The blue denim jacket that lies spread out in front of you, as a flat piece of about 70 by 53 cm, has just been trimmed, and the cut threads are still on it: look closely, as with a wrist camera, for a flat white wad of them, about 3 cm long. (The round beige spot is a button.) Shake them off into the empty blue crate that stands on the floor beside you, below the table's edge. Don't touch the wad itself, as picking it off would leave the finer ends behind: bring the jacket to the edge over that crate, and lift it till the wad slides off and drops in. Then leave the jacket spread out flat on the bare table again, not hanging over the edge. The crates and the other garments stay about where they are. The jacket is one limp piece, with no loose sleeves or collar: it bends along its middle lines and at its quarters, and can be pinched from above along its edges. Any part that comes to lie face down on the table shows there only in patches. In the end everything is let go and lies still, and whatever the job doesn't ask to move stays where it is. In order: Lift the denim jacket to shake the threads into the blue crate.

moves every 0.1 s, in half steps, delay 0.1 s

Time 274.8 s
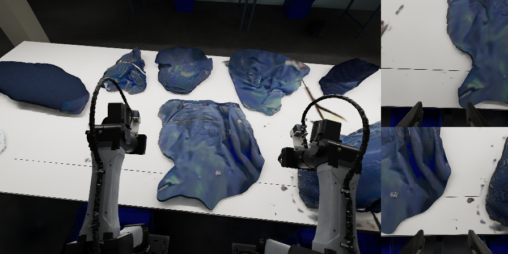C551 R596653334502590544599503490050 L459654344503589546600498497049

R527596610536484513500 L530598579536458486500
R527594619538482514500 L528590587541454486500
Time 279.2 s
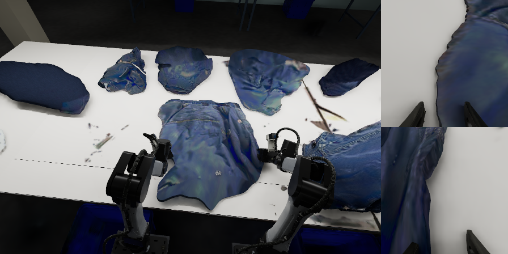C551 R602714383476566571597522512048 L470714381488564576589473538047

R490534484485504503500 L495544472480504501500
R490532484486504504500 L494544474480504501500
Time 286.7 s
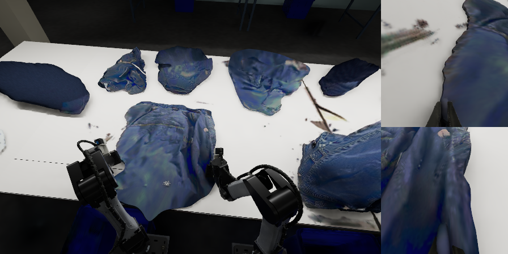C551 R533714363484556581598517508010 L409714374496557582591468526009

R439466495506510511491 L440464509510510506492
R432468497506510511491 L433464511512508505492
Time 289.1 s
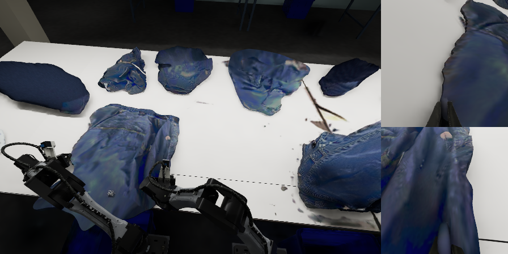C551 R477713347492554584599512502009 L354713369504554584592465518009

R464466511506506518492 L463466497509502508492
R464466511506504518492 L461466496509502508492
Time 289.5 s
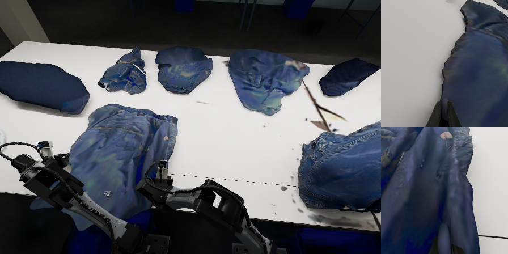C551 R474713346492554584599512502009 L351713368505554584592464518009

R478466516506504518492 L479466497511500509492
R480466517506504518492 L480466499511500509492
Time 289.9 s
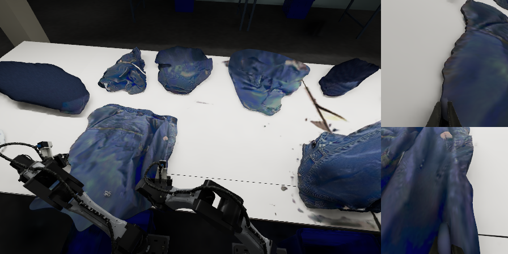C551 R474713346492554584599512502009 L351713368505554584592464517009

R481466516506504518492 L480468499509500508492
R484468515507504517492 L483470501506500508492
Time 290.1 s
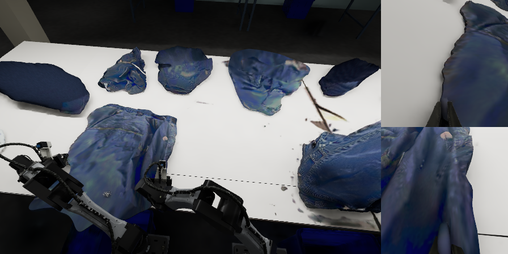C551 R473713346491554583599513502009 L350713368504553585592465517009

R485468514507504514492 L489474504505502507492
R490472512507504514492 L495480506503502505492
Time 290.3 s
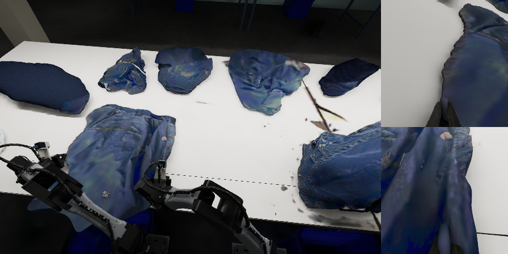C551 R472713346490554583599515502009 L349712367504552585592465517009

R492474512506504511492 L498484506
R496478510506504508492 L502490504
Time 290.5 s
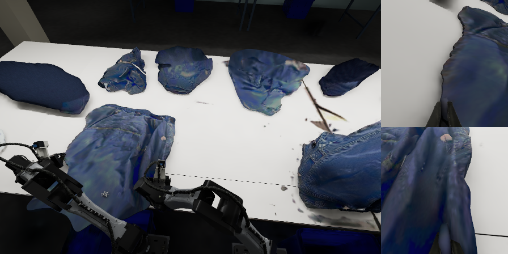C551 R471712346489554584599517502009 L348710368503551586593467517009

R498480509505504507492 L503492503
R499482507505504507492 L503494503
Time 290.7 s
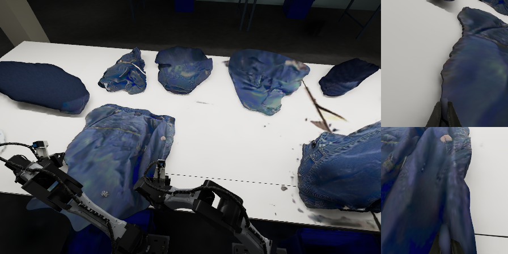C551 R471712346489554584598518502009 L347710368503551586593467517009

R499482507505504504492 L504496501
R499484507505504504492 L506498502
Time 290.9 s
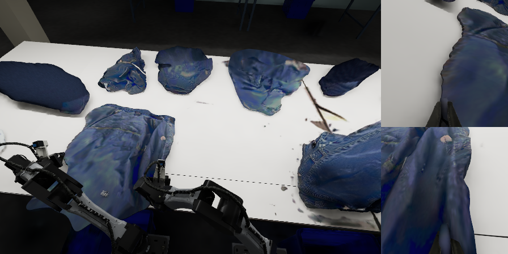C551 R471712346489553584598518502009 L347710368503551586593467516009

R500484506 L506500502
R502486507 L507500501
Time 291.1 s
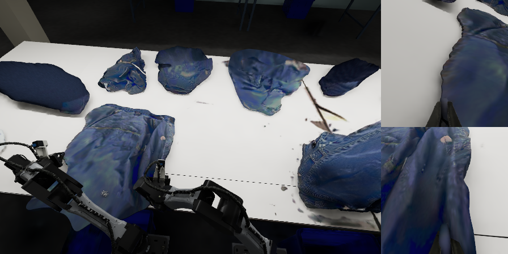C551 R471711347488553584598519502010 L347709368502551586593468516009

R502486507 L507500501
R500486506 L506500500
R500488506 L506500500
R502488504 L506500500
R502488504 L507500501
R502488504 L506500500
R502488504 L506500500
R502488504 L504500501
R496468486506502502492 L499480483504500498492
R492450469509502502492 L493458465507500498492
R487428460510502501492 L490436454508500499492
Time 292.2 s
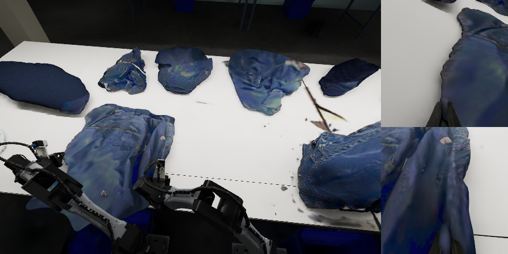C551 R471711346489552584598518501010 L347708368502550586593468516009

R486410459510502504492 L485426447508500497492
R488402465509502502492 L482422453505498497492
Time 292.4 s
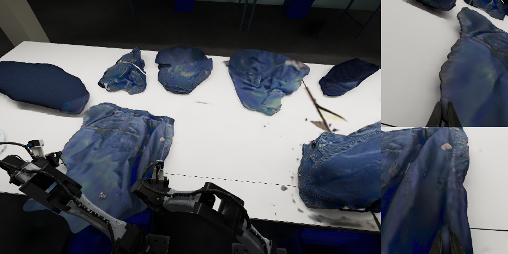C551 R469706343489550586598519502010 L347703365503548588594469514009

R489404467 L480424462502496494492
R503434481504502495492 L484446476500496494492
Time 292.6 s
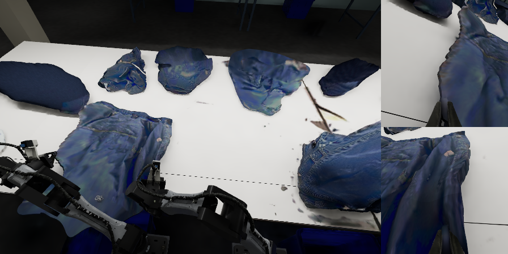C551 R466699340486548586597522503010 L346697362505545589594468512009

R515462489502504491492 L486464483498494496492
R521484494504506490492 L483480486497492497492
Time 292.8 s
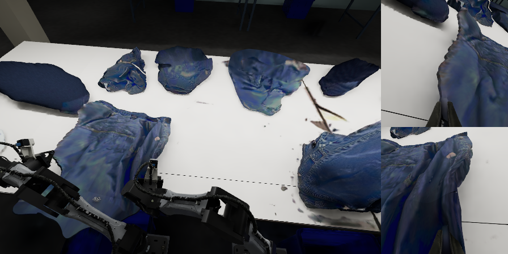C551 R464694339485548586597524504010 L346694361507544589594467509009

R522492496503504487492 L481490486496490499492
R521492497505504488492 L478488486496490499492
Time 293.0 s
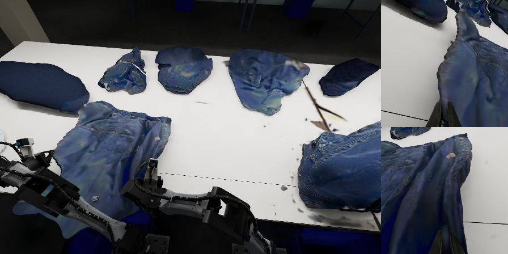C551 R464693339485548586597524503010 L347693361507544589594466509009

R521492497504504490492 L478488486497490500492
R518492497504504490492 L479490487496490502492
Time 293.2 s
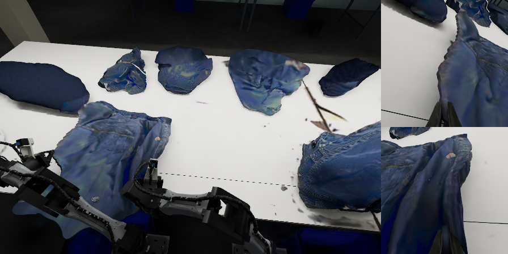C551 R465693339486548586597523503010 L347693361508545589593465509009

R517492499504504493492 L478494489497490503492
R516494500504502493492 L480494493499492504492
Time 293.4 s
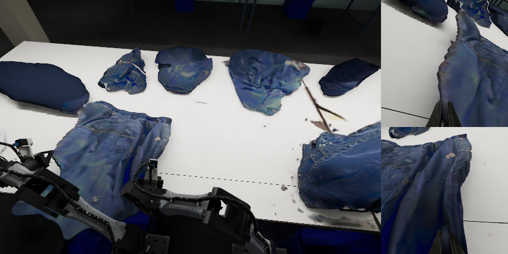C551 R465693338486548587598522503010 L346693360507545589593464511009

R513496503502502494492 L483492496499494507492
R513500503502502494492 L486492498501496508492
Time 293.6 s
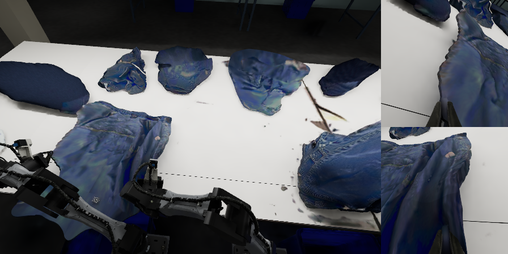C551 R465692338486548587598522503010 L346693359506546589592462513009

R513506503502502494492 L487490500501498508492
R513506503502502494492 L489490501502498510492
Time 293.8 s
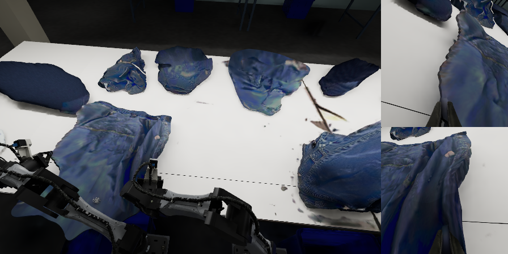C551 R465692338486547587597522503010 L345693359506546588592462514009

R513506503502502494492 L489492501502500510492
R510504504 L489492501502500510492
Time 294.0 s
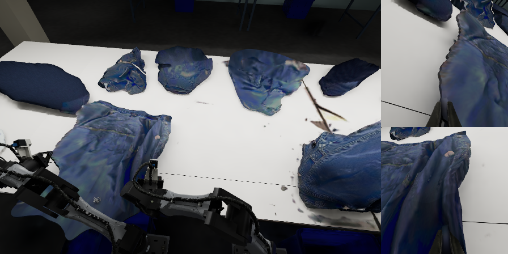C551 R465692338487547587598521503010 L345693359506547588591462514009

R507502504 L490492502503500508492
R506502502 L492494501502500507492
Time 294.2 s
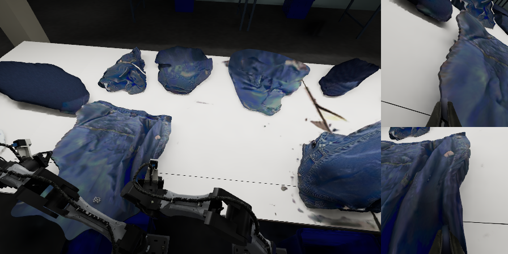C551 R466692338487547587598521503010 L345693359505546588592463514009

R504502501 L493496499
R504504501 L496498499
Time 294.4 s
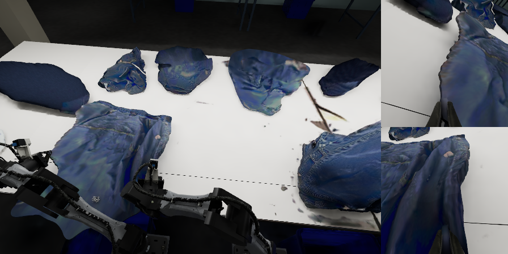C551 R466692338488546588598520503010 L344692359504546589593465514009

hold
hold
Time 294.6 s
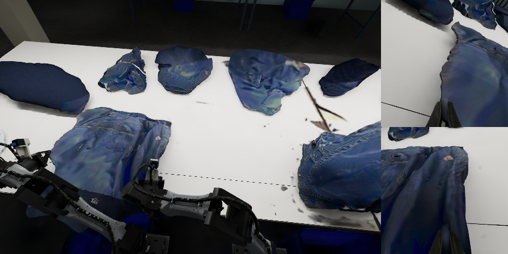C551 R467692338489546588598519503010 L344692359503546589593466514009

R500506500 L504502501
R498508499 L504502501
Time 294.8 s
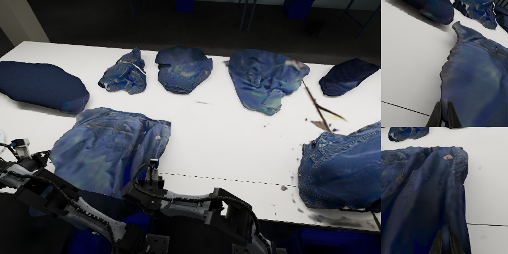C551 R467691338489546588598519503010 L344692359503546589593466515009

R500508500 L504502501
R500506500 L504500501
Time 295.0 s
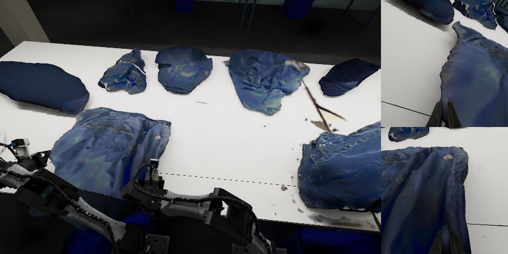C551 R467691338489546588598519503010 L344692359503546589593466515009

R500506500 L504500501
R497506500
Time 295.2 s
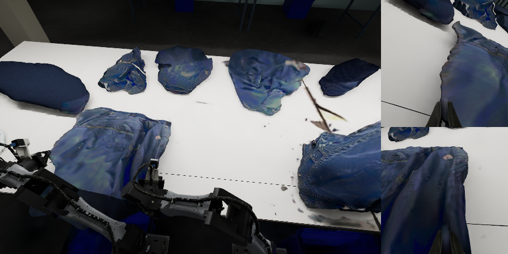C551 R467692338489546588598519503010 L344692359503546589593465515009

R497506500
R497504500
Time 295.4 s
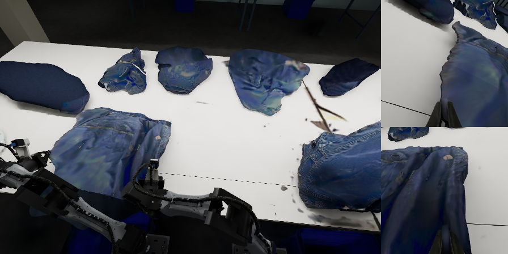C551 R467692338489546588598519503010 L344692359503546589593465515009

R497504500
R497504500
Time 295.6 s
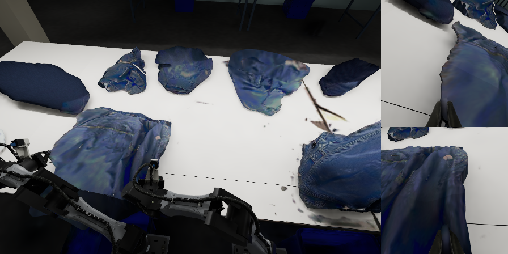C551 R467692338489546588598519503010 L344692359503546589593465515009

R497504500
R505518525496500502492 L510516525
R514534549493500502492 L518532550497502500492
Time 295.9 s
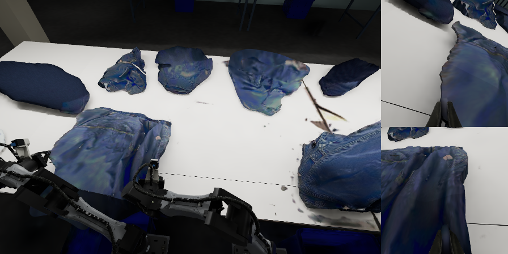C551 R467692338489546588598519503010 L344692359503546589593465515009

R521548568493500502492 L525548572
R532556573494502498492 L539560584494502500492
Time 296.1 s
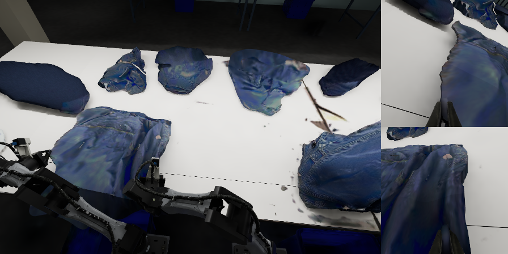C551 R468693341488548587598521502010 L344692362503546589593466515009

R538564570495502496492 L546572582493502499492
R540568564495500496492 L547574575491502498492
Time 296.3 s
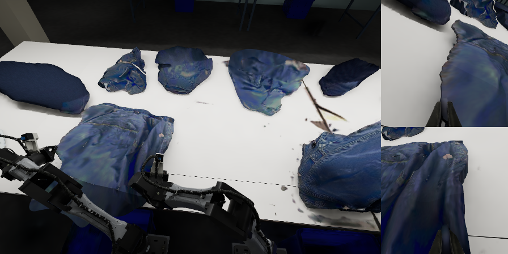C551 R471695347488549586598522501010 L348694369504547588593467513009

R545568555497500497492 L550570564494500498492
R549562547497502497491 L555570558494500498492
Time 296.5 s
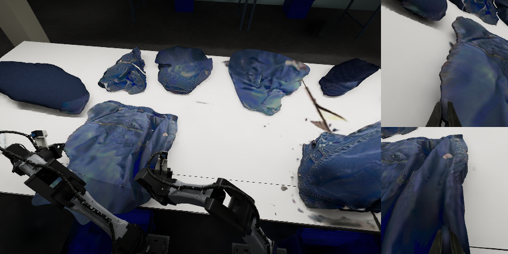C551 R475699351490551585598522499010 L352698375505549587594467513009

R554560541 L562572554494502498492
R557548538498502499492 L569554554494502500492
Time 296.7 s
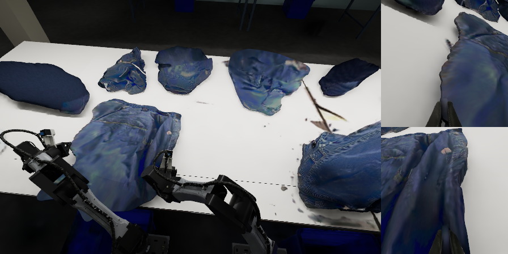C551 R479703354491552585598521498010 L356703379506550586594467513009

R561538539 L576540555494504500492
R565528538500502500491 L581532554
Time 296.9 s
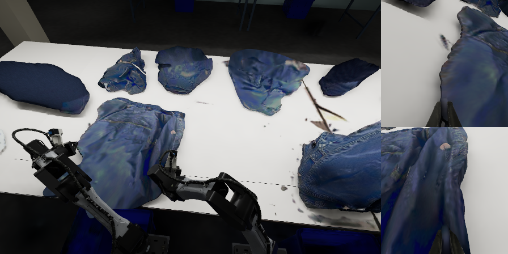C551 R484707357492554584598520496010 L361706383507551586594467512009

R565512538 L583522551497504500492
R568502538502502501491 L584520546
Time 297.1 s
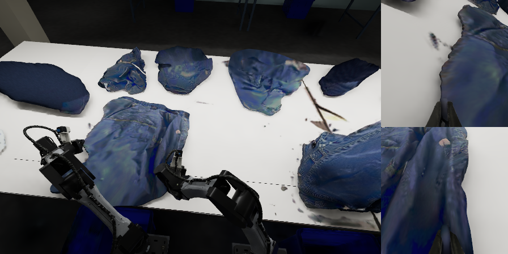C551 R490710359494554584598520494010 L367707387508552585594468511009

R572500536 L588522545497504497492
R575506533 L592524540
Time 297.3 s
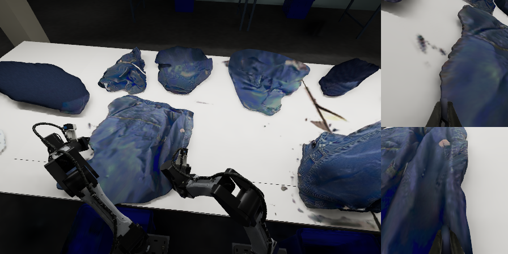C551 R496709362494554584598521493010 L373707391508552585594469510009

R577506530501500498491 L595526540495504496492
R577506530 L595526537494502498492
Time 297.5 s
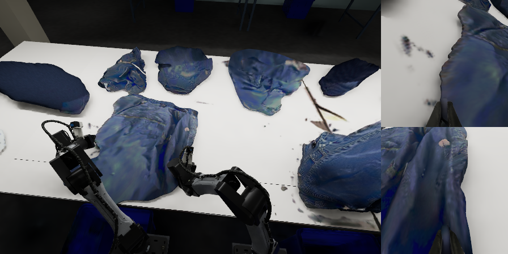C551 R502709364495554584597522492010 L380707395509552585595469509009

R551504520 L567526523
R551506520500498497492 L570528520494502498492
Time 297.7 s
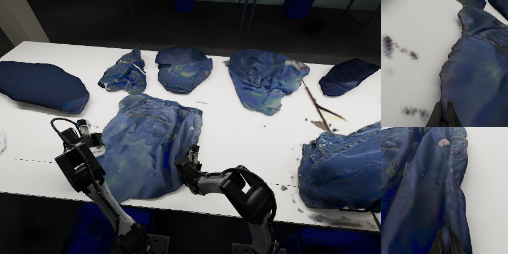C551 R508709366496554584597522491010 L386707399510552585595469508009

R557508520497498497491 L572530520494502498492
R567510521497500497491 L584534522491502498492
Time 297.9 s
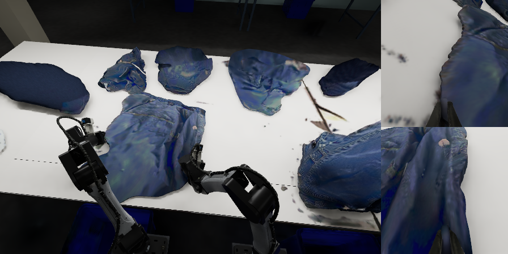C551 R512709368496554584597522490010 L390707401510552585595469508009

R557510517 L574530519491502498492
R548516512494498498491 L566534515489502498492
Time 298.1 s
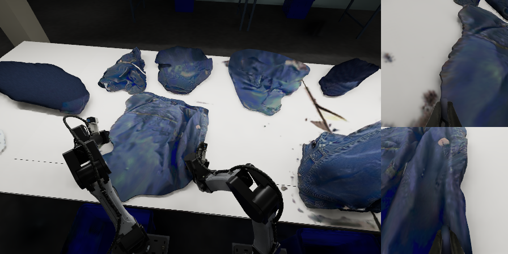C551 R517709369496555583597523489010 L396708403510552584595470507009

R539518510493498499491 L554540505486500498492
R536518507490496499491 L551548499483500498492
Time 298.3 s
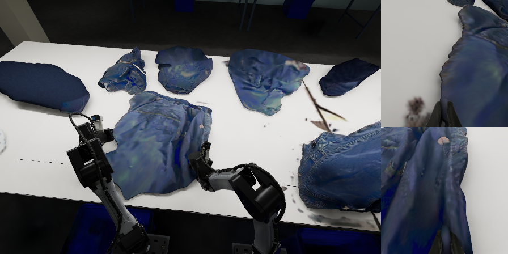C551 R520710371497556583597523488010 L399707405511553584595471506009

R536522504490496496491 L549548498481500497492
R531524501488496495491 L548546494483500496492
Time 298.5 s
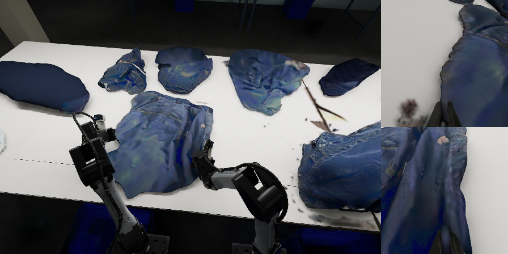C551 R523709372496557582596524488010 L401708407510554583596472507009

R527528497488496495491 L545546491483500496492
R525528495487496494491 L543546490483502496492
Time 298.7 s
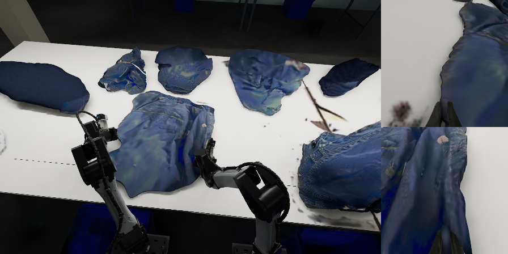C551 R525710373496557582596525488010 L403709408509555583596473508009

R525530492488496492491 L542546488481502494492
R525530492488498492491 L542546488481502494492
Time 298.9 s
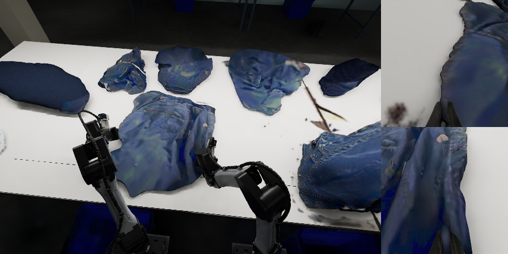C551 R526710373495558581596526487010 L404709408509556582596473508009

R525532492488498492491 L543544490482502493492
R522530490488498492491 L539542489484502494492
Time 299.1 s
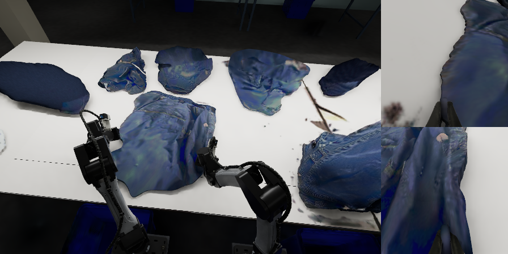C551 R527710374495559581596526487010 L405710408509558581596474509009

R518528489488498492491 L535540488485502493492
R515526489491498492491 L530538486487502494492
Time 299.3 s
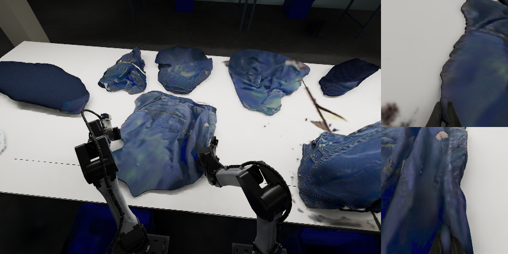C551 R528710374495560580596526487010 L406711409509558581596474509009

R512526489491498492491 L529538485487502494492
R512528489491496492491 L529538485487502494492
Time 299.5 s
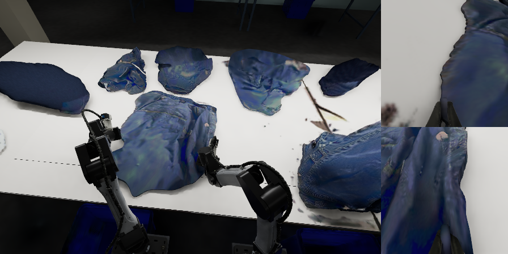C551 R528710374495560580596526487010 L407711409509558581596474509009

R512528489491496492491 L529538485487502494492
R510528488491498492491 L526536485488502492492
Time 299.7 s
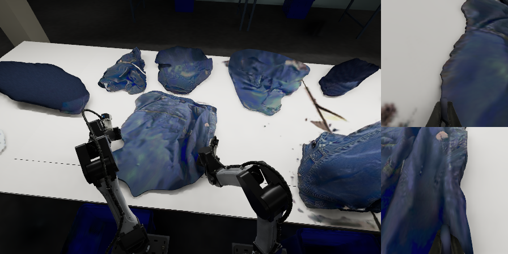C551 R528710374495560580596525487010 L407711409509559580596474509009

R506524490492498493491 L522532484490502494492
R502518491494498498491 L515526486491502495492
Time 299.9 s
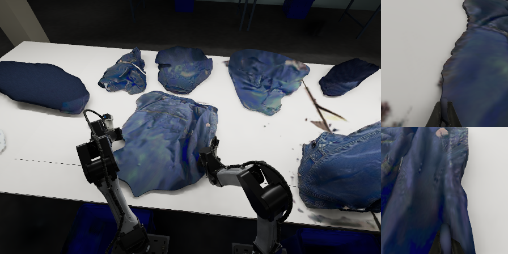C551 R529712373496561579596523487010 L409712408509560579596474509009

R498514496 L509520489494502495492
R498512496 L509514492495502496492
